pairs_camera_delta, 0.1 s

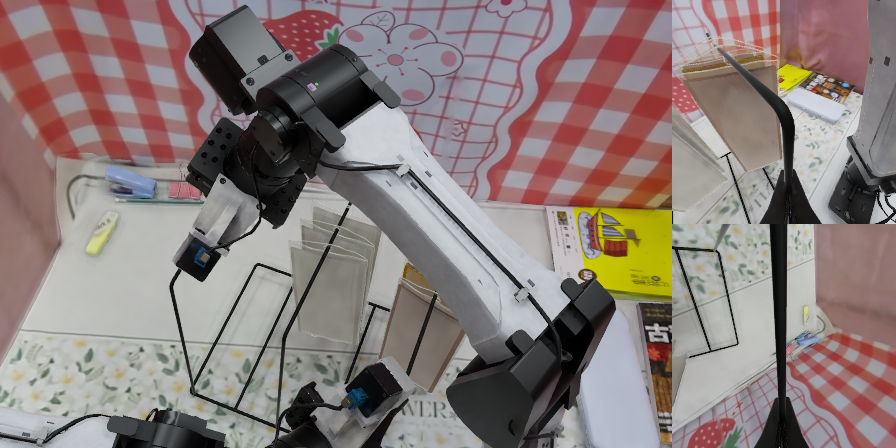R -123 -23 622, -50 30 81, -78 -56 -27, 3. L 57 175 565, 75 -26 61, 59 70 -41, 3. Camera 803, 0 -56 -83

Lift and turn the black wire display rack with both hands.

R: position x=-1 y=-6 z=-12 rotation rx=+1.0 ry=-1.6 rz=+1.1 grip=-3 | L: position x=+1 y=-11 z=-15 rotation rx=+0.2 ry=+2.6 rz=-2.3 grip=-3
